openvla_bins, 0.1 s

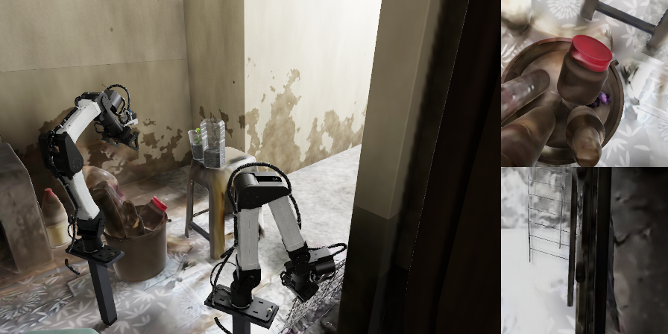R 164 418 1096, 10 68 73, 63 52 -57, 41. L -502 -85 1342, 19 61 77, 92 17 -36, 94. Camera 1107, 0 -92 -39

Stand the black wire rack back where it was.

128 129 129 128 128 128 109 128 128 128 128 128 128 255
